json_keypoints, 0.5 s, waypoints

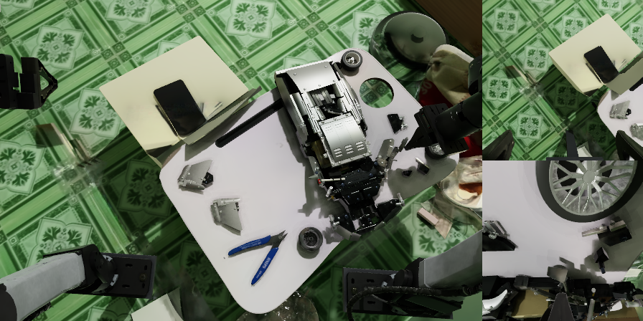R 295 -327 58, -14 36 -92, -94 -35 1, 0. L 274 345 310, 45 -1 -89, 0 -100 1, 93. Camera 52 0 746, 27 4 -96, 6 -100 -2
{"right": {"points": [311.5, -369.3, 168.8, 304.2, -323.2, 57.9, 285.4, -330.2, 58.0]}, "left": {"points": [219.4, 346.0, 417.0, 273.9, 288.0, 310.9, 274.0, 401.2, 309.4]}}

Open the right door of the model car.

{"right": {"points": [323.7, -354.6, 170.0, 316.8, -308.7, 58.9, 298.1, -315.7, 58.9]}, "left": {"points": [219.4, 346.0, 417.1, 273.9, 288.0, 310.9, 273.9, 401.2, 309.5]}}
